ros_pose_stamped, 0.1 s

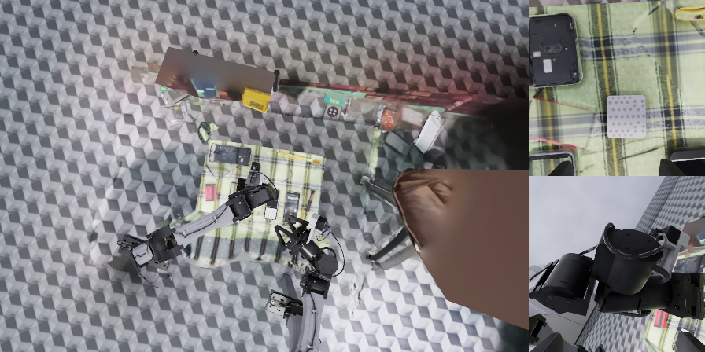R 316 -136 260, 43 90 -5, 48 -28 -83, 80. L 406 6 75, 44 4 -90, 15 -99 3, 60. Camera 380 -46 1331, 5 2 -100, 35 -94 0
right_pose: {position: {x: 0.3155, y: -0.1364, z: 0.2602}, orientation: {x: -0.723, y: -0.048, z: -0.340, w: 0.599}}
right_gripper: {position: 0.0796}
left_pose: {position: {x: 0.4059, y: 0.0060, z: 0.0753}, orientation: {x: -0.971, y: -0.075, z: -0.228, w: 0.002}}
left_gripper: {position: 0.0604}

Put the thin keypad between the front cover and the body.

right_pose: {position: {x: 0.3071, y: -0.1389, z: 0.2835}, orientation: {x: -0.691, y: -0.081, z: -0.359, w: 0.622}}
right_gripper: {position: 0.0804}
left_pose: {position: {x: 0.4071, y: -0.0006, z: 0.0703}, orientation: {x: -0.968, y: -0.079, z: -0.235, w: 0.025}}
left_gripper: {position: 0.0602}
